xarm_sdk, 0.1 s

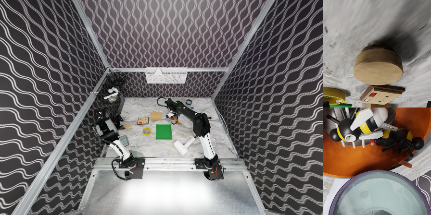R 456 -89 103, 50 -31 -81, 80 53 29, 64. L 313 434 85, 17 -38 -91, 91 42 0, 92. Camera -126 58 887, 63 1 -78, 1 -100 -1
right.set_servo_cartesian([456.2, -89.1, 102.5, 160.5, 30.6, 113.0])
right.set_gripper_position(581)
left.set_servo_cartesian([312.7, 434.4, 84.8, -180.0, 24.6, 114.6])
left.set_gripper_position(840)

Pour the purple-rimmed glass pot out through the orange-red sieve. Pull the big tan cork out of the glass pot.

right.set_servo_cartesian([462.8, -81.6, 130.2, 157.4, 13.9, 112.3])
right.set_gripper_position(483)
left.set_servo_cartesian([312.7, 434.4, 85.0, -179.9, 24.6, 114.7])
left.set_gripper_position(847)
